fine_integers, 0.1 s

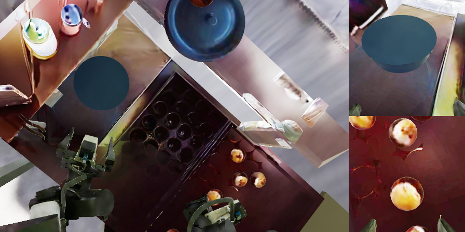R 224 -436 49, 40 -38 -83, -69 -73 0, 60. L 311 -77 60, 89 5 -45, 5 -100 -1, 92. Camera 362 -105 962, 7 -17 -98, 31 -93 19
22366,-43584,4854,26174,-10434,7847,6041,31065,-7736,5971,-26419,-512,-16356,9176

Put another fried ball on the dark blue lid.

23525,-44466,3078,26167,-10468,7995,6500,31066,-7733,5959,-26432,-510,-16353,9180
